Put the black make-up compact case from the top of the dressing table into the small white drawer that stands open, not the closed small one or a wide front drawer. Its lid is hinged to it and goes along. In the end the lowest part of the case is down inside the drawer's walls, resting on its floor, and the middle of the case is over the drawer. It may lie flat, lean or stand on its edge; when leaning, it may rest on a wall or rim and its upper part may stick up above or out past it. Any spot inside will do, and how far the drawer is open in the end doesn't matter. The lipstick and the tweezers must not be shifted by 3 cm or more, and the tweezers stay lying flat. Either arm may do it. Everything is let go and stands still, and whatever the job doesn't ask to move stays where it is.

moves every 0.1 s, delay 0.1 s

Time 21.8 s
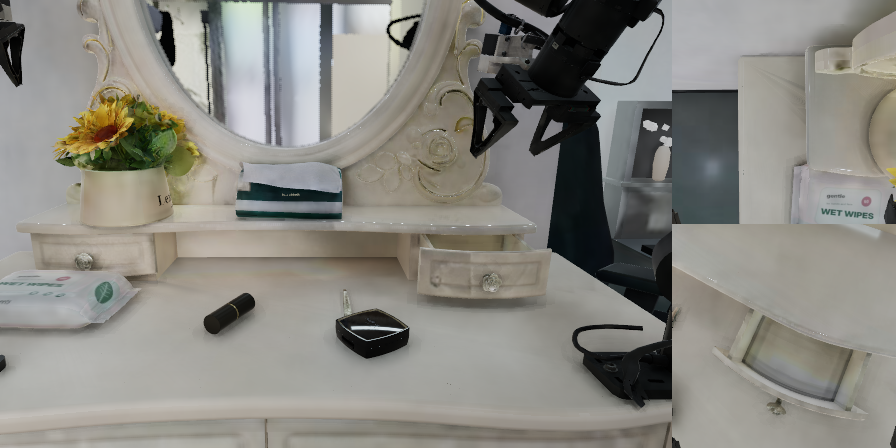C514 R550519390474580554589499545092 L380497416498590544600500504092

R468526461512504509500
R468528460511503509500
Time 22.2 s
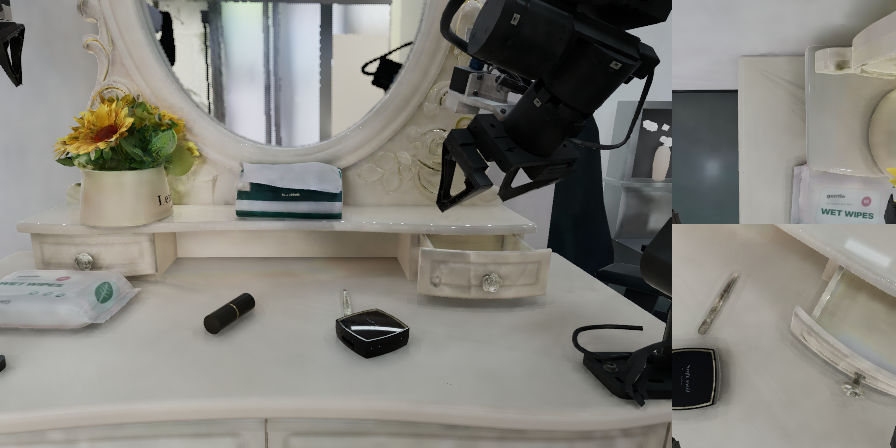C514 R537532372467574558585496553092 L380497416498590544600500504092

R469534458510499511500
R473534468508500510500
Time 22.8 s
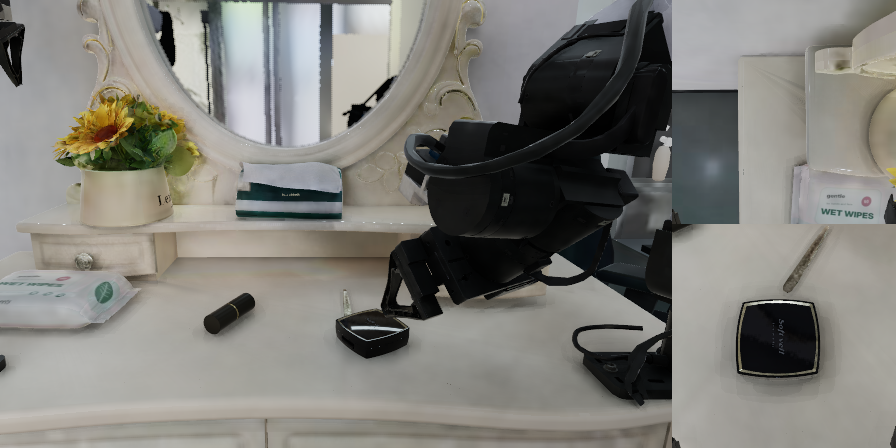C514 R523551357459567562583500556092 L380497416498590544600500504092

R494506509504501502500
R498501510504501501500
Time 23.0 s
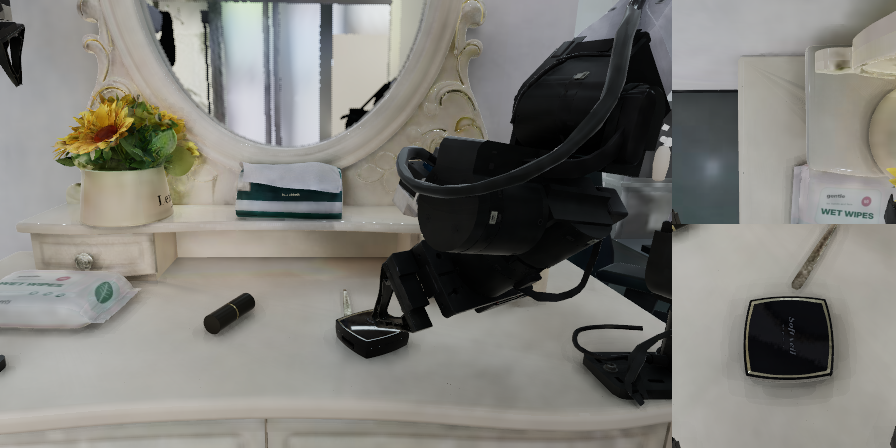C514 R522552357458567562583501555092 L380497416498590544600500504092

R499499508505501500500
R499498506504500500500
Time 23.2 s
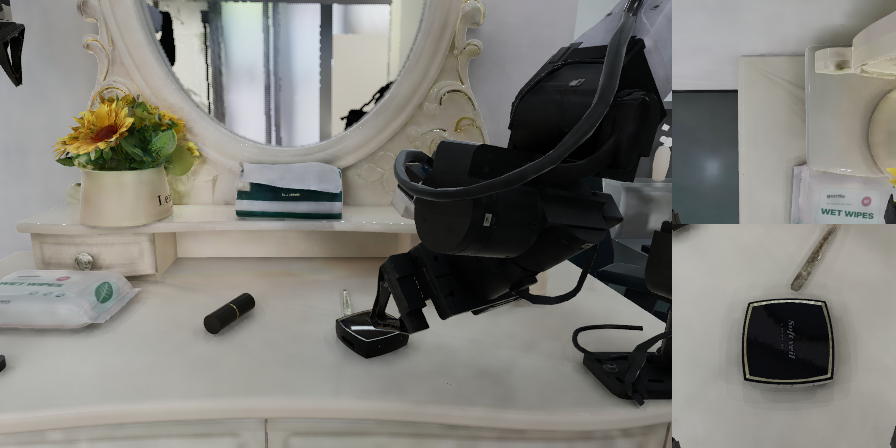C514 R522553357459567562583501555092 L380497416498590544600500504092

R499498506504500500500
R499497506504500501500
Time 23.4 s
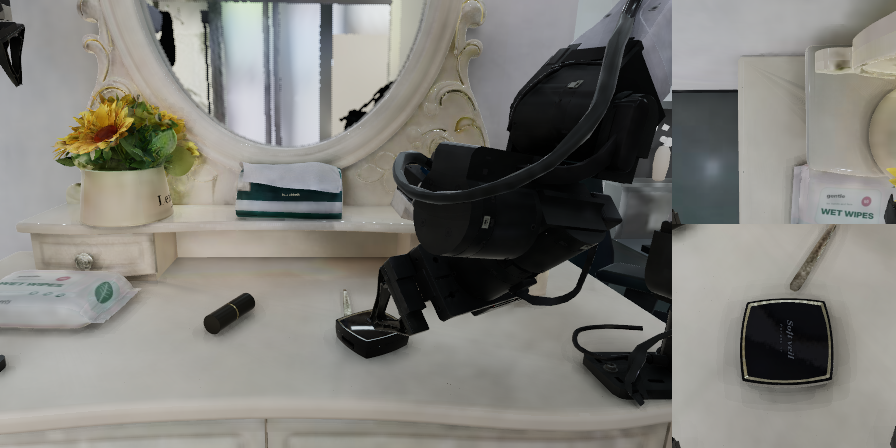C514 R522553358459567562583500555092 L380497416498590544600500504092

R499497505504501501500
R500498504503501501500
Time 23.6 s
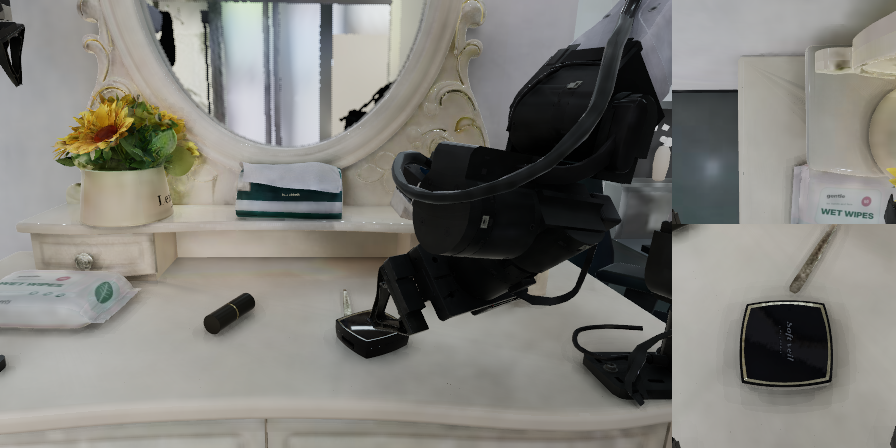C514 R522553358459566563583499555092 L380497416498590544600500504092

R500498503
R500499502
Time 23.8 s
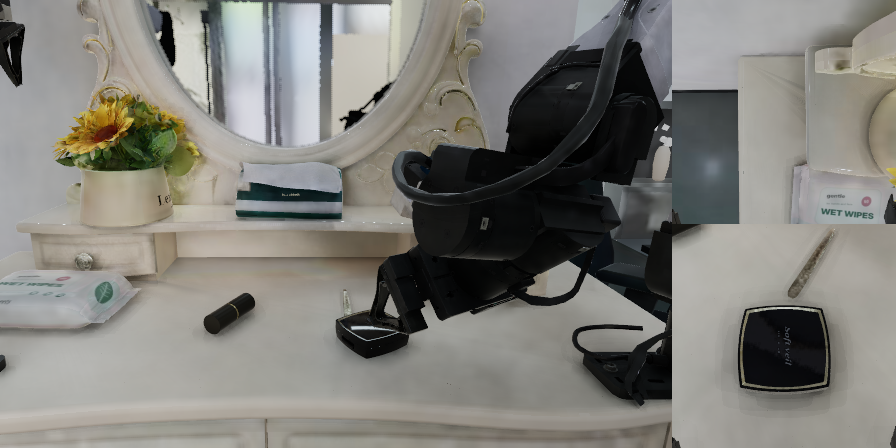C514 R522552359459565564583499555092 L380497416498590544600500504092

hold
hold
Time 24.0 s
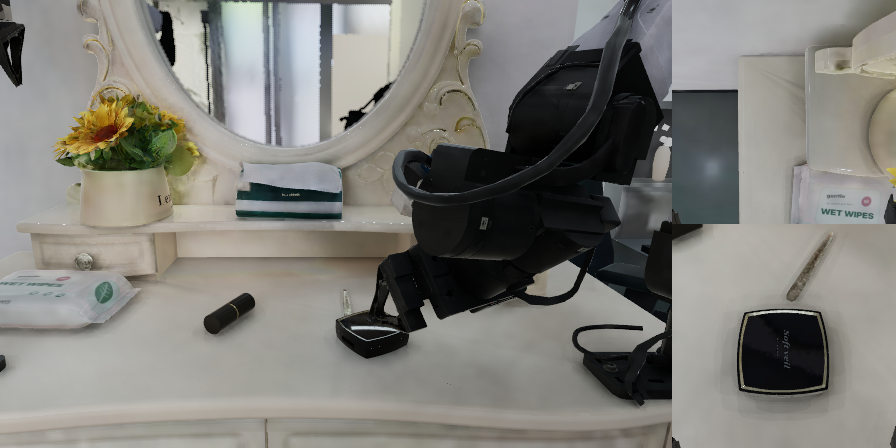C514 R522552359459564564584499555092 L380497416498590544600500504092

hold
hold
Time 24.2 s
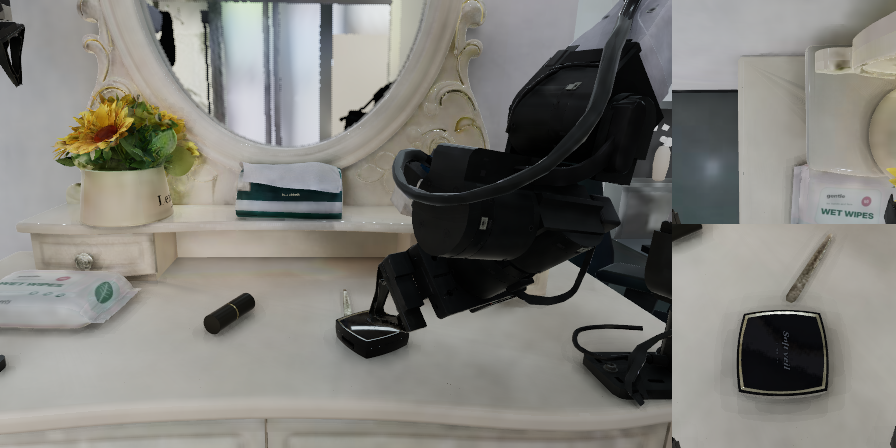C514 R522552359459564565584499555092 L380497416498590544600500504092

R493509509
R485518519
R487520520501498497500
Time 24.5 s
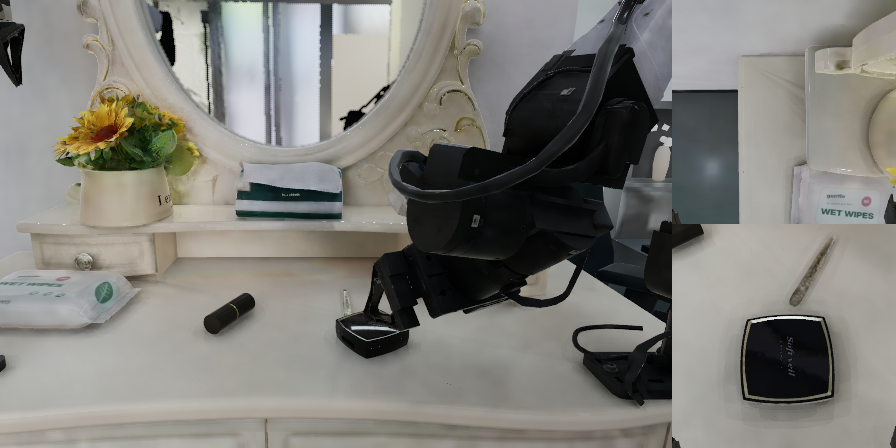C514 R518555363458563565586504552092 L380497416498590544600500504092

R491521517502495494500
R492519512501495494500
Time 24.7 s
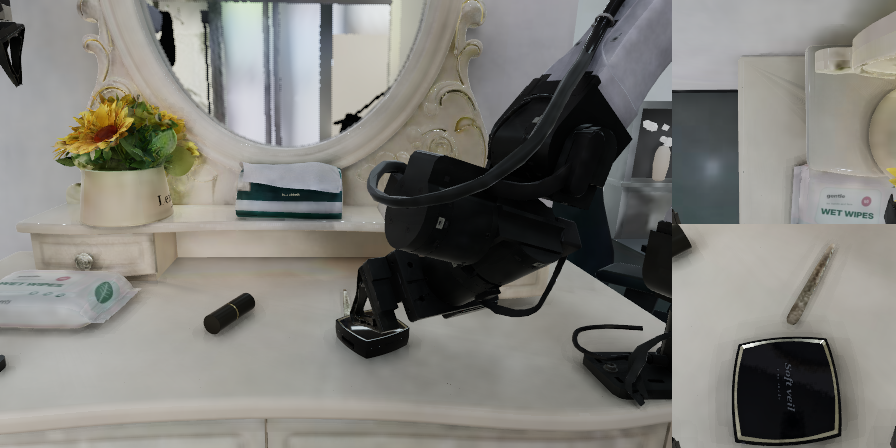C514 R516557366458562566585503552092 L380497416498590544600500504092

R492519510500495494500
R493517507499495494500
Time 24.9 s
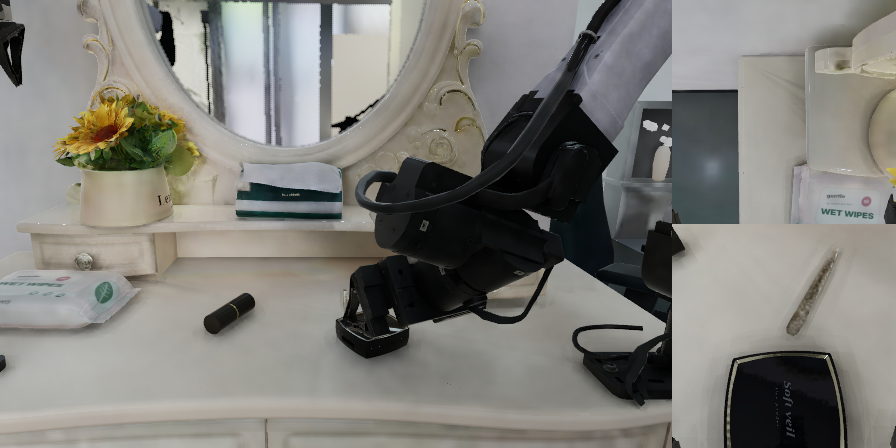C514 R515560369458562567585501552092 L380497416498590544600500504092

R494514504499496495500
R495512502499496496500
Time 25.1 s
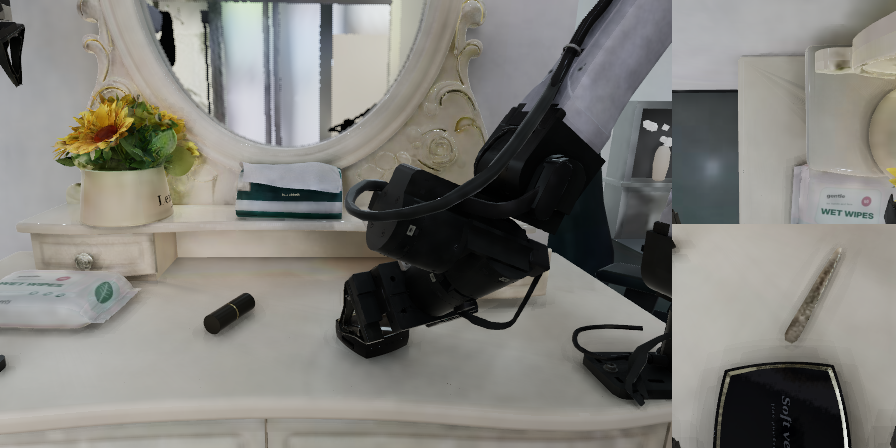C514 R514561371459562566585500553092 L380497416498590544600500504092

R496510501498496497500
R496509502498497498500
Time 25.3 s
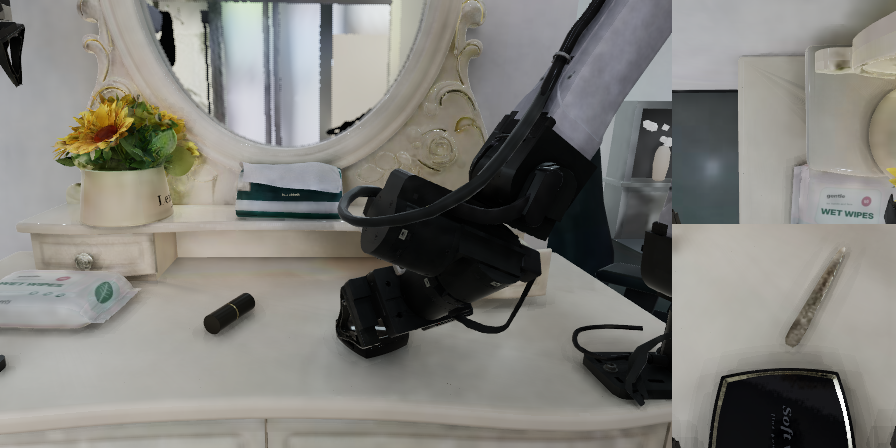C514 R514563372459562566585499553092 L380497416498590544600500504092

R496509501498497498500
R495510501498497498500
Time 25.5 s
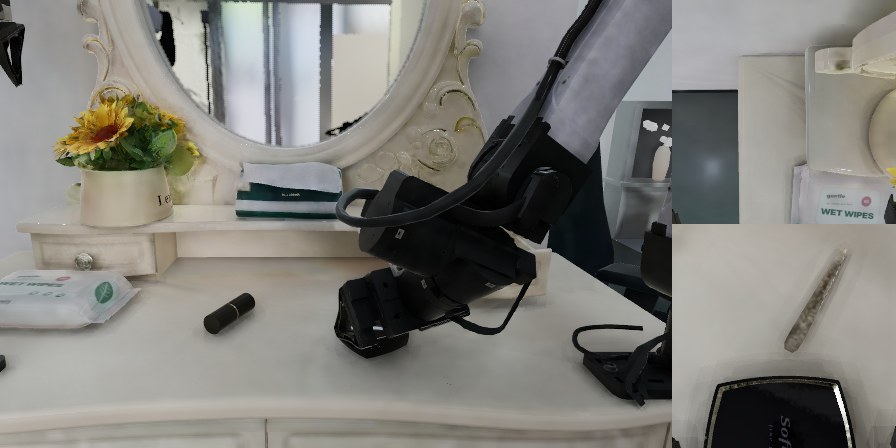C514 R513564373459562566585499553092 L380497416498590544600500504092

R496509500498497498500
R497507499498497498500
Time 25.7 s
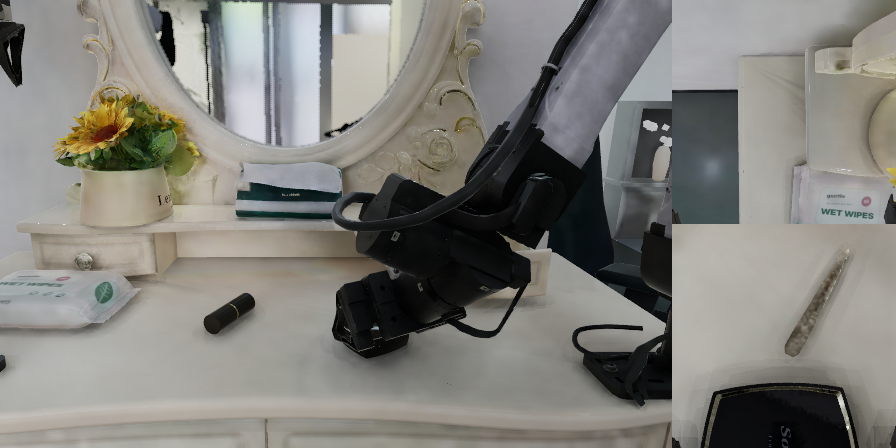C514 R512565374459562567585499553092 L380497416498590544600500504092

R498505497497497498500
R498504496497497499500
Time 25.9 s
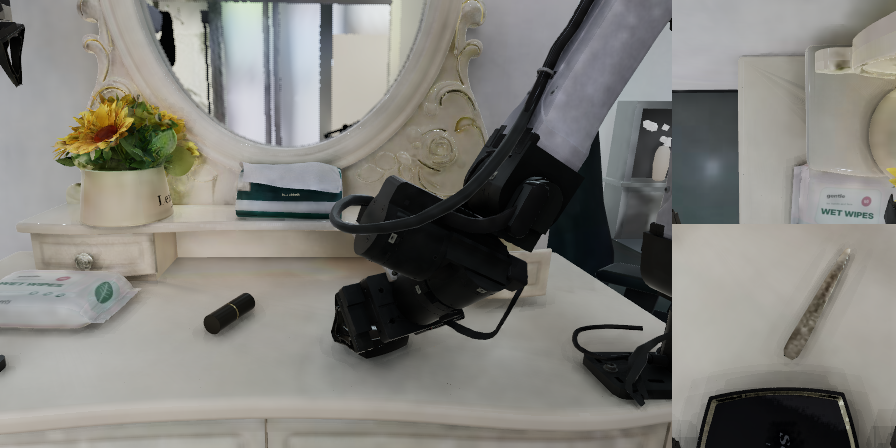C514 R513565374459563566584498554092 L380497416498590544600500504092

R498504495497498499500
R498503495498498499500
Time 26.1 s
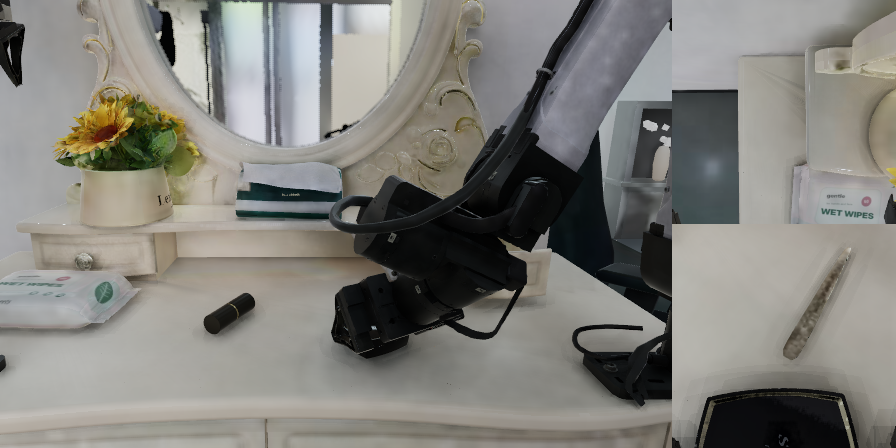C514 R513565374459563566584498554092 L380497416498590544600500504092

R498503495498498499500
R498502496
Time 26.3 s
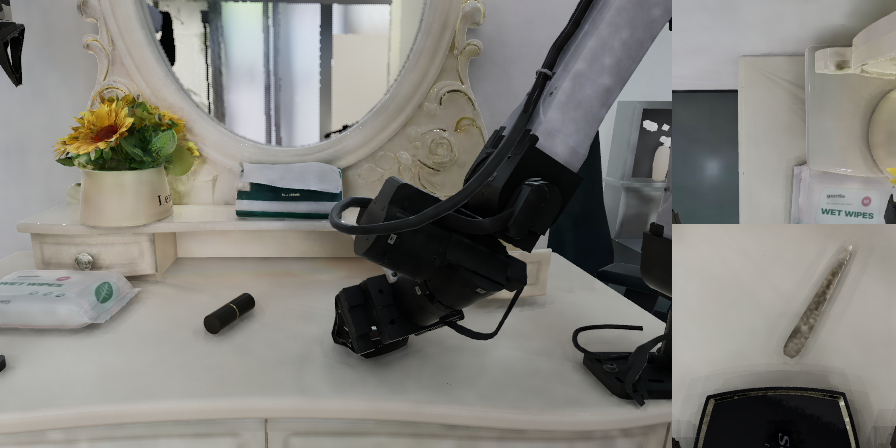C514 R513566374459564566584498554092 L380497416498590544600500504092

R498501496
R498500497
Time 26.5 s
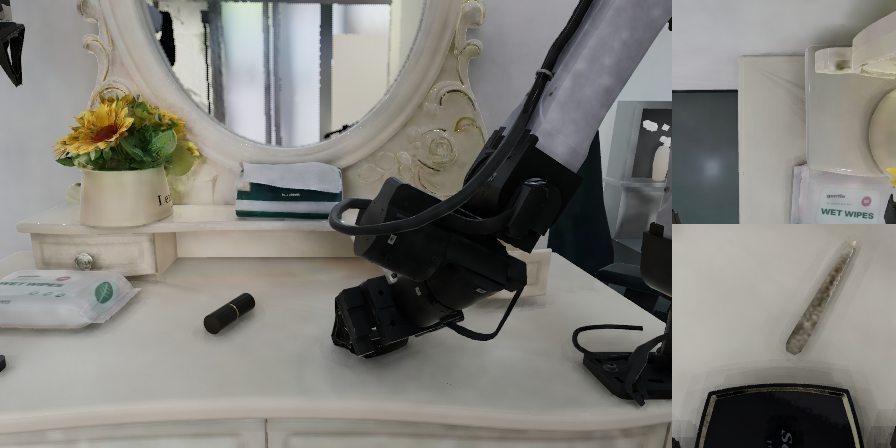C514 R512566373459564565584498555092 L380497416498590544600500504092

R498499498
R498499499
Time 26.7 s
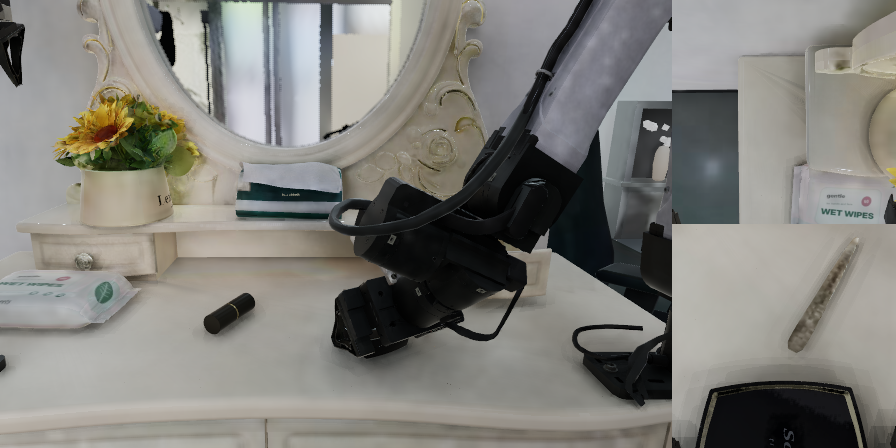C514 R512566373459565564584498555092 L380497416498590544600500504092

R498498500
R498498500
R498498500
R498498500
R498498500
R498498500
R498498500
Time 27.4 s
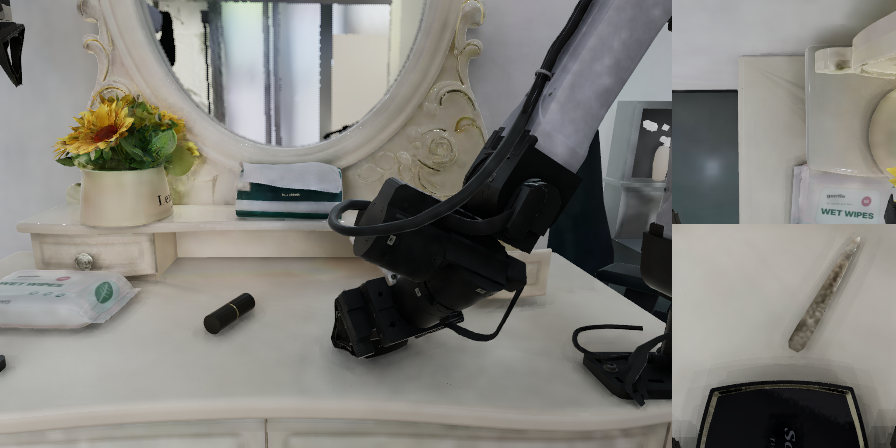C514 R512566373459565564583498555092 L380497416498590544600500504092

hold
hold
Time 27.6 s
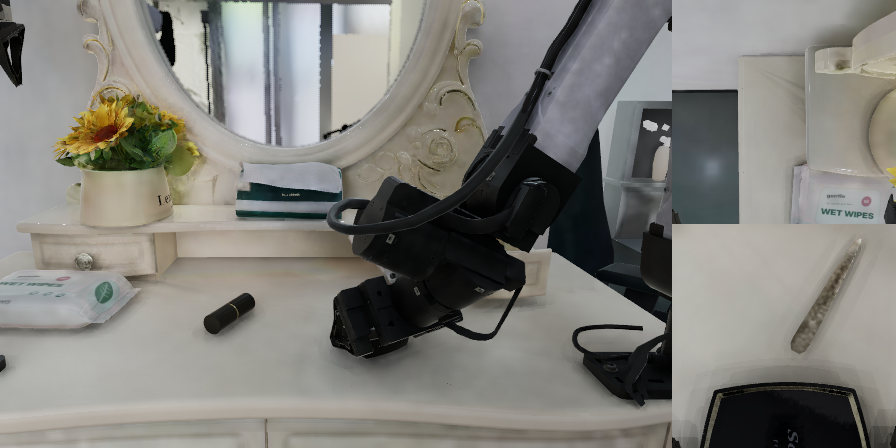C514 R512566373459565564583498555092 L380497416498590544600500504092

hold
hold
R500500500500500500460
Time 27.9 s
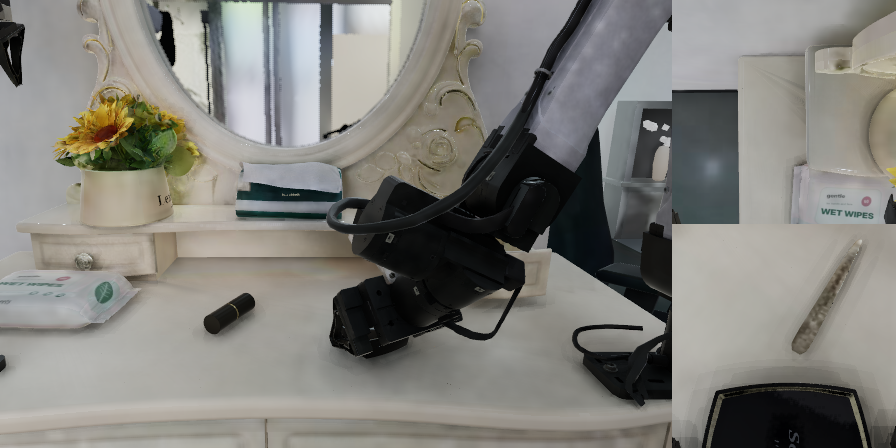C514 R512566373459565564583498555092 L380497416498590544600500504092

R500500500500500500460
R500500500500500500480
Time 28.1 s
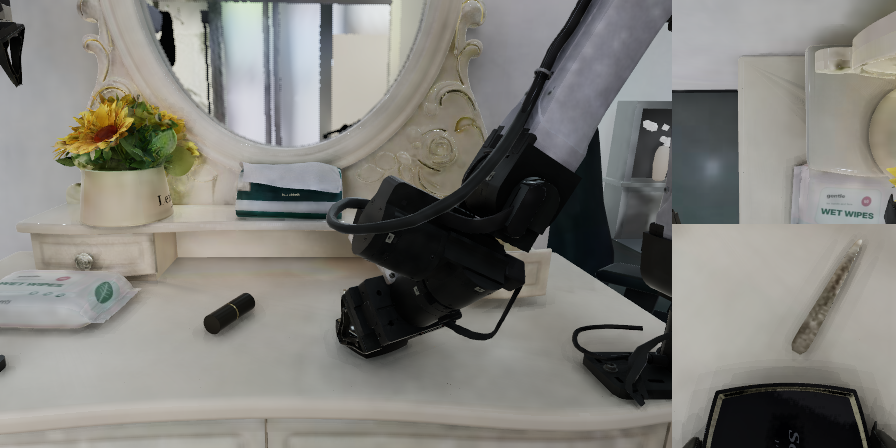C514 R512566373459565564583498555068 L380497416498590544600500504092

R500500500500500501484
R500500500500500501484
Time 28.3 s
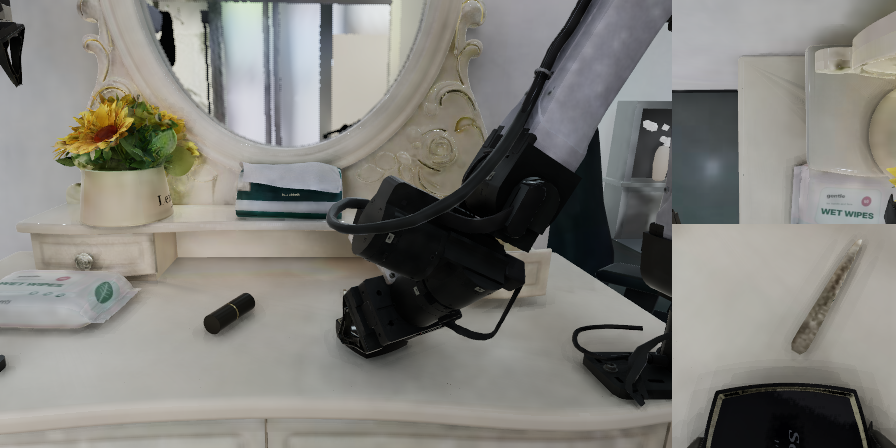C514 R512566373459565564583498555068 L380497416498590544600500504092

R500500500500500500484
R501489501
R501478501
R505457503492505499490
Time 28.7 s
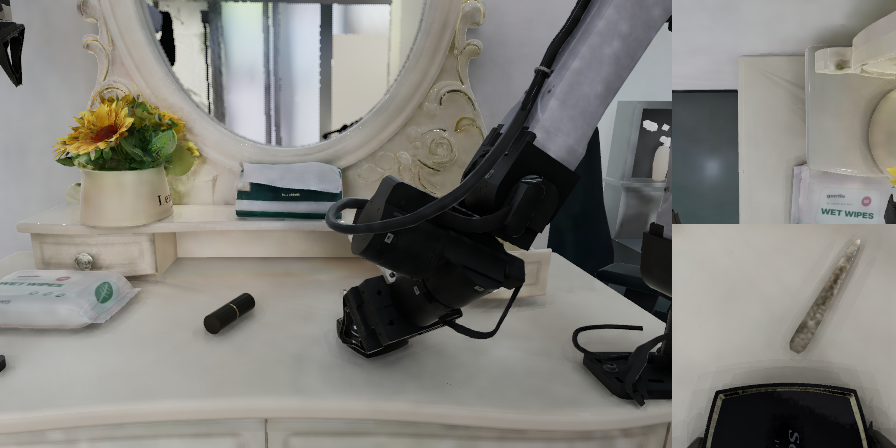C514 R514565373461566565583494555068 L380497416498590544600500504092

R503437504485511500490
R506424511477518504490
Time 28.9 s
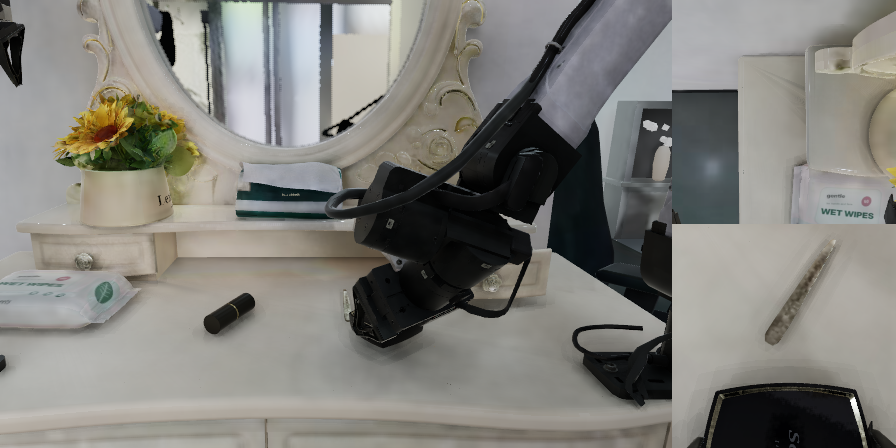C514 R517557374470572563584488553068 L380497416498590544600500504092

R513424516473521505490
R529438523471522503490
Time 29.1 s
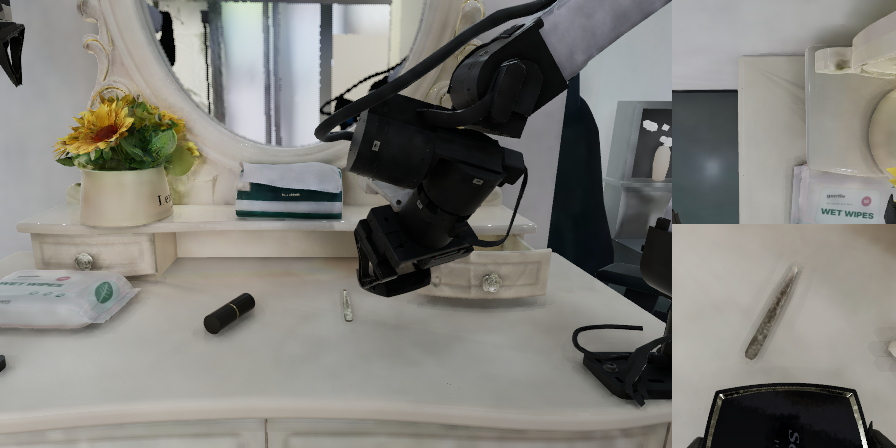C514 R520544378479579558590493543066 L380497416498590544600500504092

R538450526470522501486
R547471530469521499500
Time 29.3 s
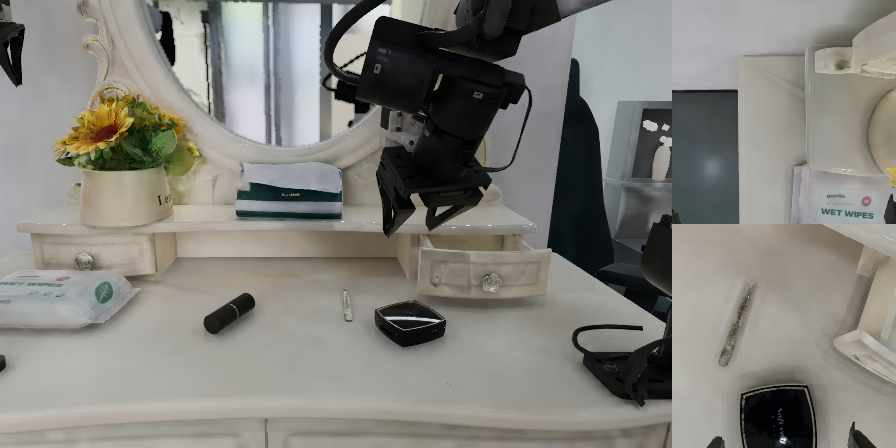C514 R528534384488586549595497530052 L380497416498590544600500504092

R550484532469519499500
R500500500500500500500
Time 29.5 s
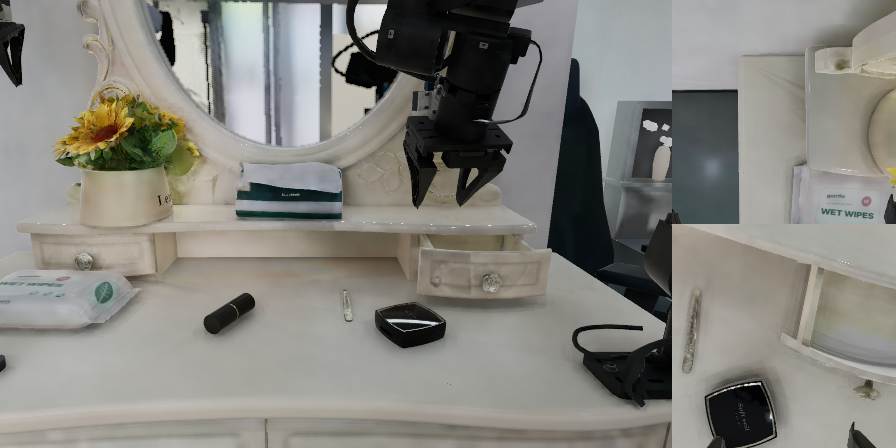C514 R539531392497593536599498514052 L380497416498590544600500504092

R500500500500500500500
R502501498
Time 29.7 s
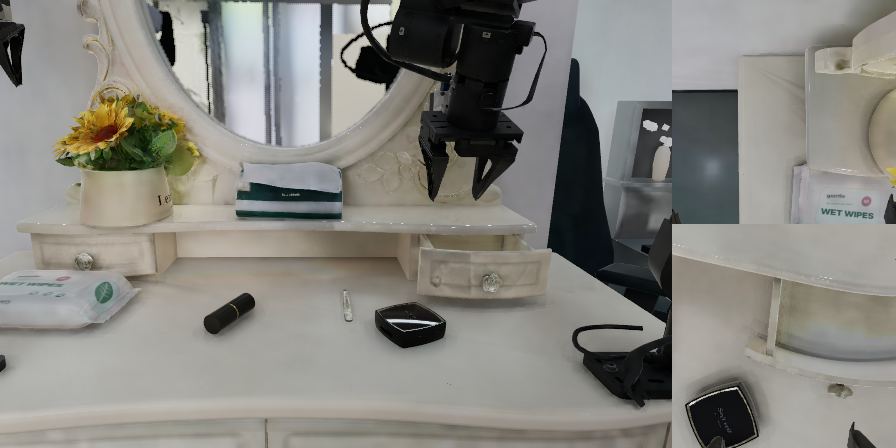C514 R534530389492592538598500521052 L380497416498590544600500504092

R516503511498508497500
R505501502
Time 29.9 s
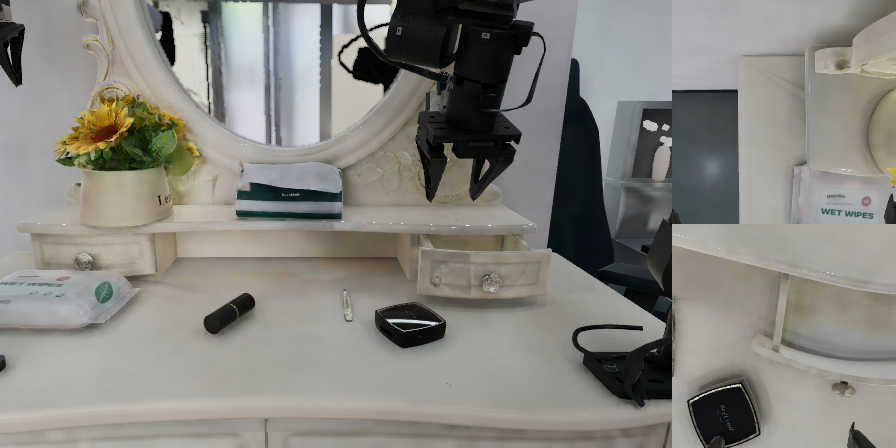C514 R538530392497593537599498515052 L380497416498590544600500504092

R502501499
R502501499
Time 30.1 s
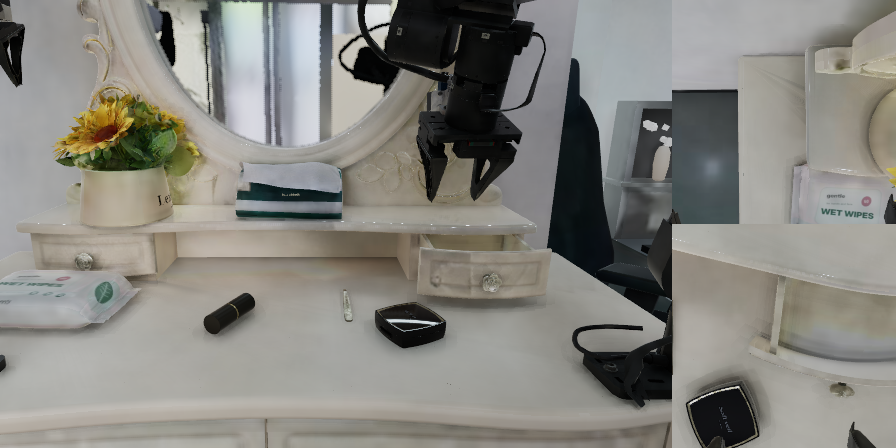C514 R538530392497593537599498515052 L380497416498590544600500504092

R501507493502499501539
R498513487506496503539
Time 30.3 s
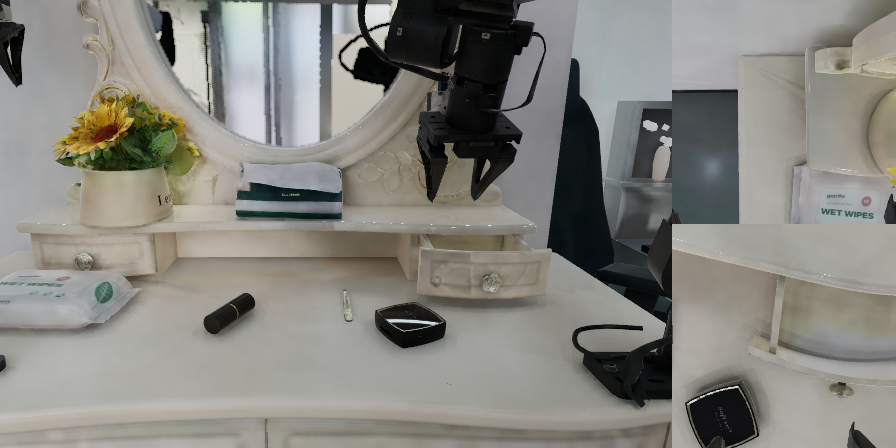C514 R538531392497593537599498515071 L380497416498590544600500504092

R497523474513492505519
R497528466519489507500
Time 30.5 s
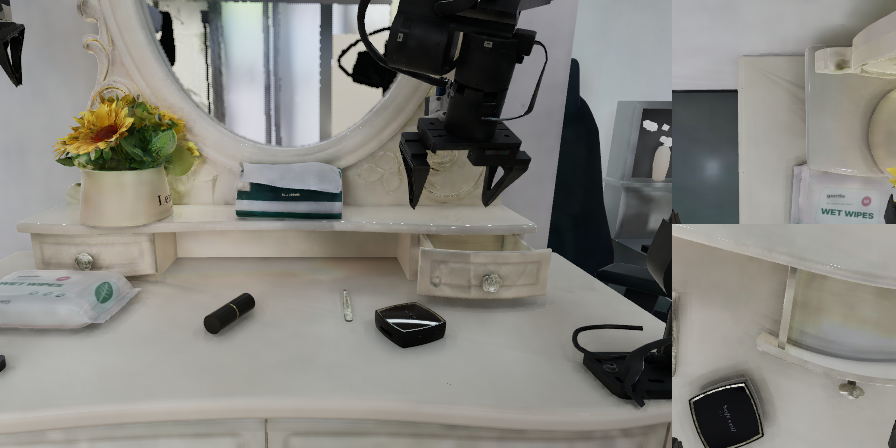C514 R536534388491591540598500521090 L380497416498590544600500504092

R498532460524488508500
R499533460527489510500
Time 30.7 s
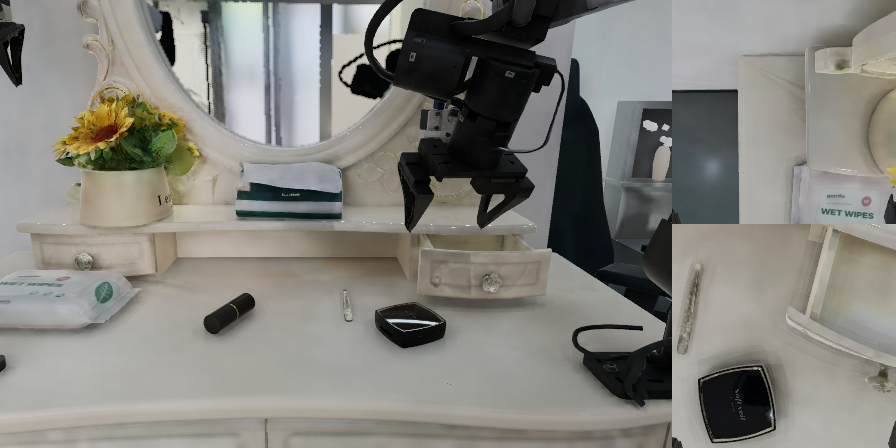C514 R534540379482586548595501533090 L380497416498590544600500504092

R499530467527491510500
R499525476525494511500
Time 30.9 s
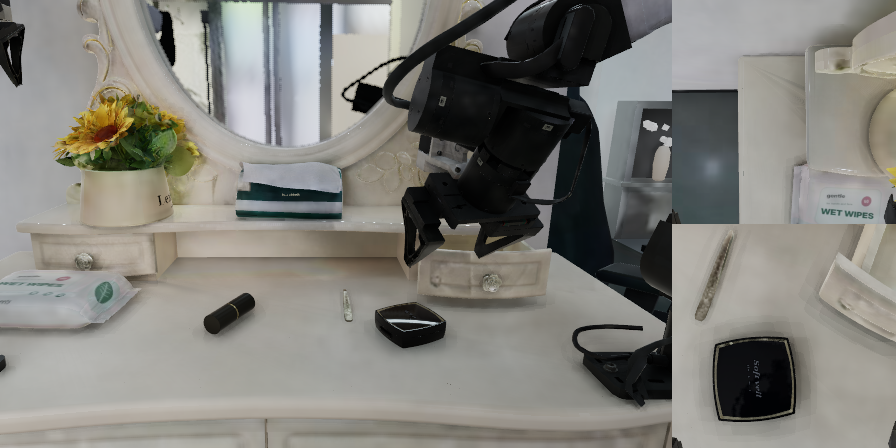C514 R532547370474579556590500543090 L380497416498590544600500504092

R497520489520498509500
R497517497514501508500
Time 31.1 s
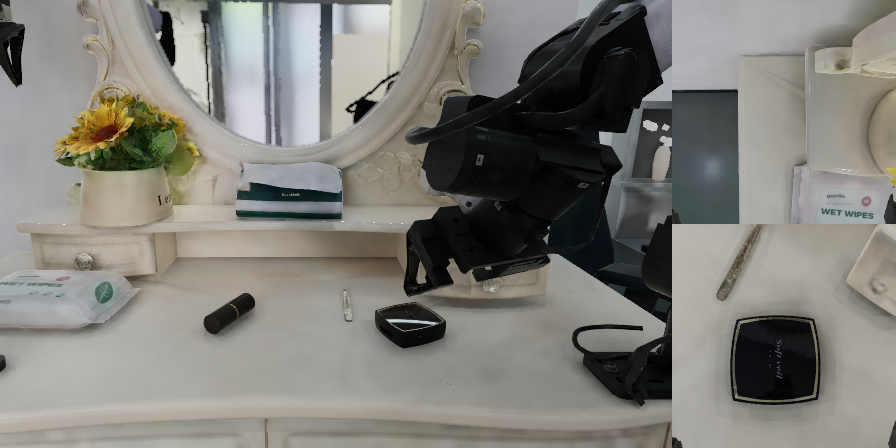C514 R531551365468572562588499547090 L380497416498590544600500504092

R498511505509502506500
R501508508506502503500
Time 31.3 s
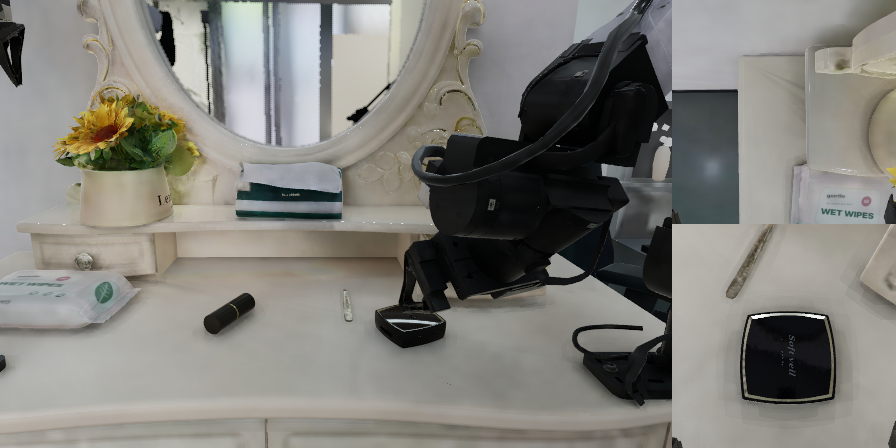C514 R529553365466568565589500546090 L380497416498590544600500504092

R503504508505501501500
R504503507504501500500
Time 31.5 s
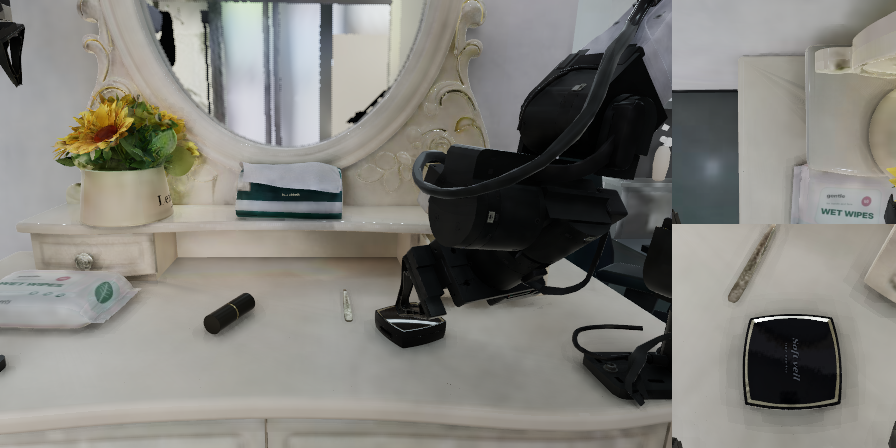C514 R529554365466567566589501546090 L380497416498590544600500504092

R504503506504500500500
R504503505504500500500
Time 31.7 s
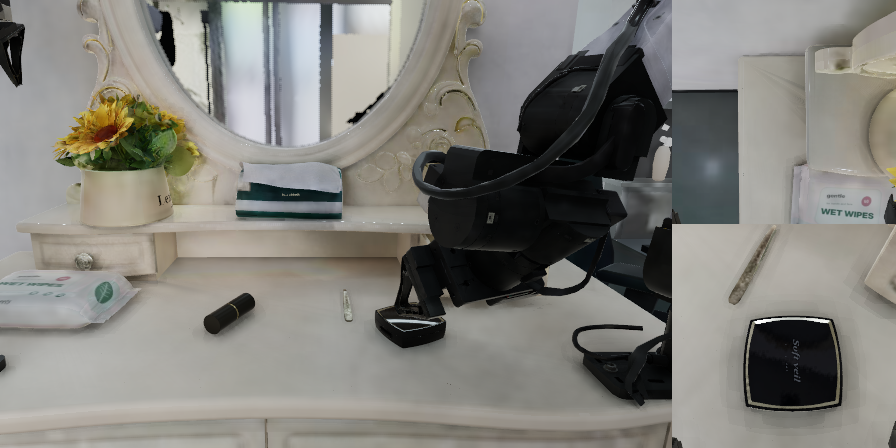C514 R529554366465567566589501546090 L380497416498590544600500504092

R505503505504501500500
R505503505504500499500
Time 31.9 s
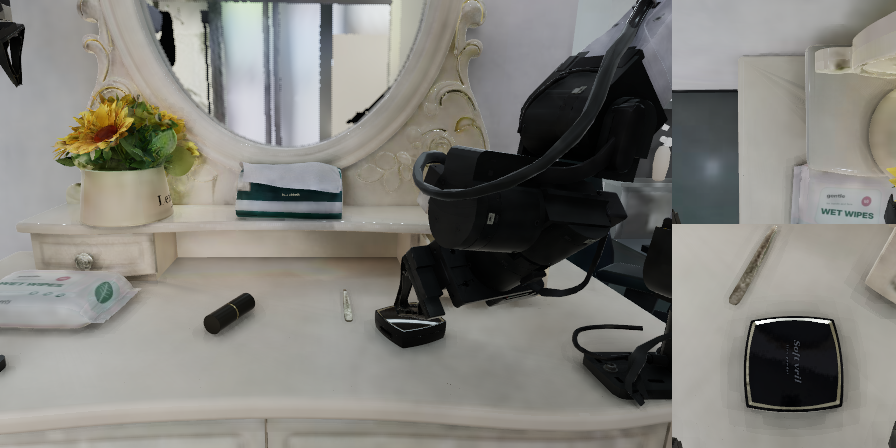C514 R529554366465566566589501546090 L380497416498590544600500504092

R503502504
R501501502
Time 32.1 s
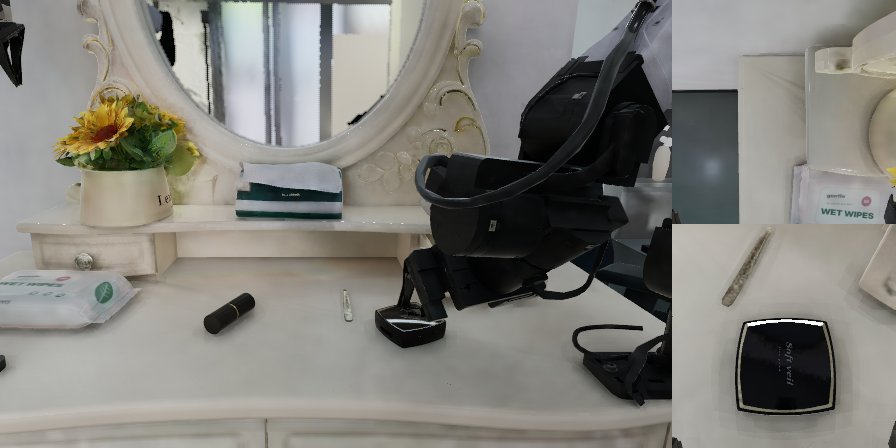C514 R530554367466565568589499546090 L380497416498590544600500504092

hold
hold
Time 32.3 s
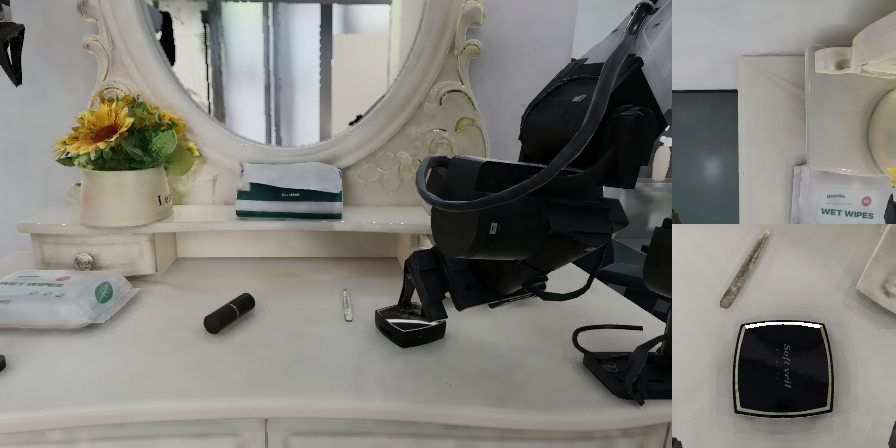C514 R530554367466565568589499545090 L380497416498590544600500504092

hold
hold
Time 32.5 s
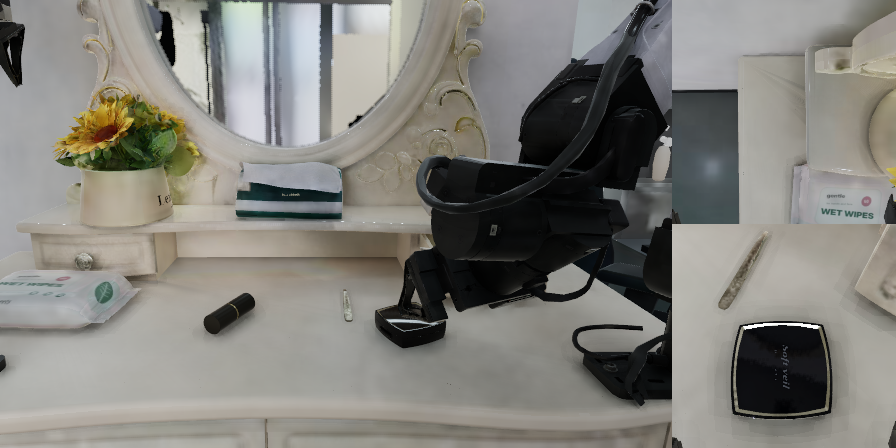C514 R530554367466565568589499545090 L380497416498590544600500504092

hold
R497507505
R494513509499501500500
R494518516
